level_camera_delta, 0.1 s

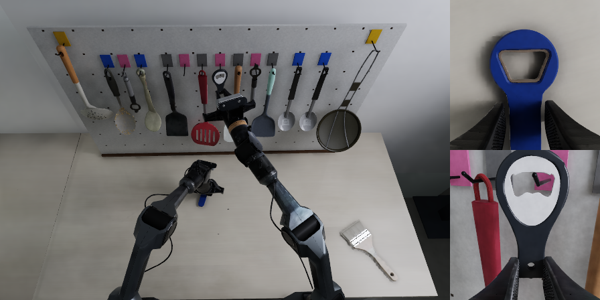R 0 724 676, -35 0 94, 94 -1 35, 20. L -66 1163 549, 3 99 13, 97 1 -24, 31. Camera 1181, 1 84 54, 100 -1 0

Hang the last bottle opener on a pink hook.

R501501509500500499480 L500500500500500500469
